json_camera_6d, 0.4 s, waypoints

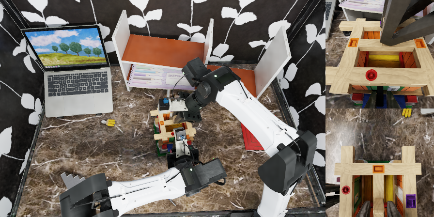R 47 34 704, -50 48 72, -15 -87 47, 24. L 51 121 709, -17 -51 84, 98 -16 9, 15. Camera 818, 1 -49 -87
{"right": {"position": [0.047, 0.034, 0.704], "rotation": [-0.852, -0.126, -0.508, -0.150, -0.870, 0.469], "gripper": 0.024}, "left": {"position": [0.051, 0.121, 0.709], "rotation": [-0.091, -0.844, -0.528, 0.982, -0.165, 0.093], "gripper": 0.015}}

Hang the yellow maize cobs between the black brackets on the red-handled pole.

{"right": {"position": [0.057, 0.033, 0.694], "rotation": [-0.864, -0.149, -0.481, -0.127, -0.860, 0.495], "gripper": 0.025}, "left": {"position": [0.051, 0.122, 0.710], "rotation": [-0.081, -0.847, -0.526, 0.982, -0.157, 0.103], "gripper": 0.020}}
